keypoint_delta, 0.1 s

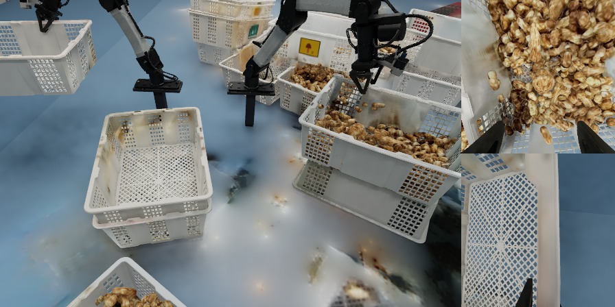R -784 487 1294, -47 82 -34, -3 37 93, 12. L 451 515 884, 24 95 -21, -65 0 -76, 77. Camera 911, 0 68 73, 100 0 0

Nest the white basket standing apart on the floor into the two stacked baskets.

R499503478504504507503495485 L500500500497500497503500504
